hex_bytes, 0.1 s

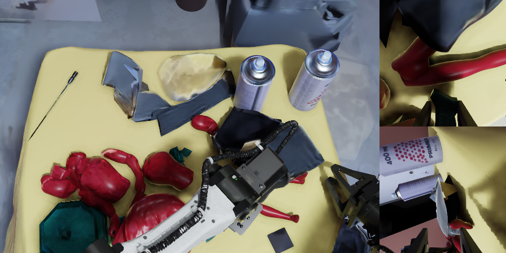R 290 894 244, -55 29 78, 0 94 -34, 40. L 76 902 185, 5 99 14, 77 5 -63, 32. Camera 953, 0 93 37, 100 0 0

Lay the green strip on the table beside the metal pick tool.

80080080080080080092980C70B76281581F78DCE8
